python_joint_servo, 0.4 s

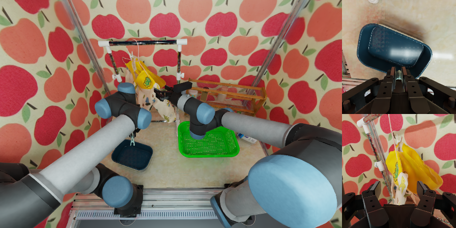R joints -156 -91 128 -208 -72 12, 422 113 432, 74 66 -14, 62 -75 -25, 62. L joints -208 -111 125 -88 -93 -31, 286 289 216, -26 8 -96, 5 -99 -10, 10. Camera -137 63 893, 65 1 -76, -1 -100 -2
right.servo_j([-2.723, -1.588, 2.225, -3.628, -1.265, 0.214])
right.gripper.move(0.062)
left.servo_j([-3.628, -1.932, 2.180, -1.544, -1.623, -0.543])
left.gripper.move(0.010)

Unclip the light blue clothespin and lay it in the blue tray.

right.servo_j([-2.730, -1.616, 2.250, -3.628, -1.256, 0.212])
left.servo_j([-3.594, -1.749, 2.422, -1.842, -1.758, -0.409])
left.gripper.move(0.000)
